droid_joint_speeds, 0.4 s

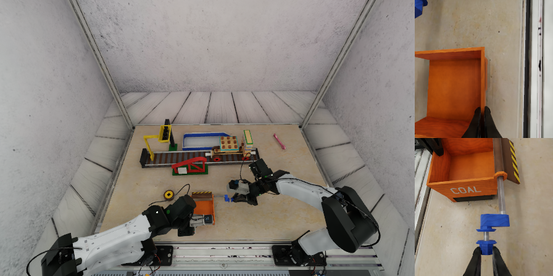R joints 30 86 45 -28 -40 -53, 206 -63 82, -8 70 -71, 100 4 -8, 14. L joints -55 51 25 -33 7 32, 111 106 69, 19 -49 -85, -98 -5 -19, 4. Camera -125 54 880, 66 1 -75, 0 -100 -1

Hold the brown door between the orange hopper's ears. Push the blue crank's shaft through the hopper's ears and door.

[0.09, 0.04, 0.05, 0.04, 0.05, 0.13, 1.00, 0.00, 0.00, 0.00, 0.00, 0.00, 0.00, 1.00]
